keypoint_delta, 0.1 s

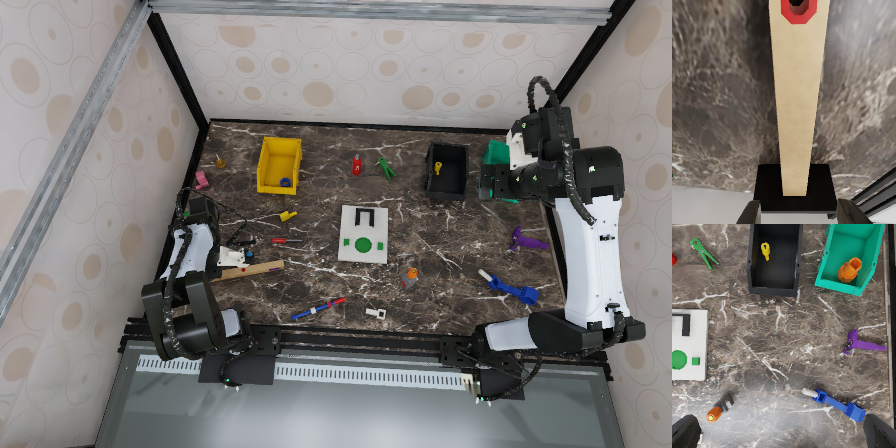R 339 623 413, 4 88 47, 100 -1 -6, 94. L -344 909 338, -29 96 -6, 20 1 -98, 44. Camera 978, 0 89 47, 100 0 0

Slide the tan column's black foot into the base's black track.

R500500500500500499500500500 L499501499500499504502500495
